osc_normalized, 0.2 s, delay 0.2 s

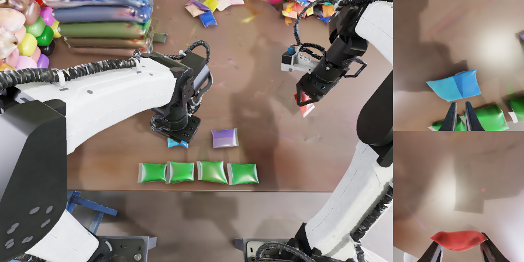R 393 -300 68, -8 5 -100, 67 -74 -9, 44. L 279 51 46, -1 0 -100, -43 -90 0, 12. Camera 55 1 565, 42 0 -91, 2 -100 0

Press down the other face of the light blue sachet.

[-0.076, 0.060, 0.039, 0.150, -0.134, -0.049, 0.17, -0.021, 0.013, -0.051, 0.012, 0.032, 0.001, 0.77]
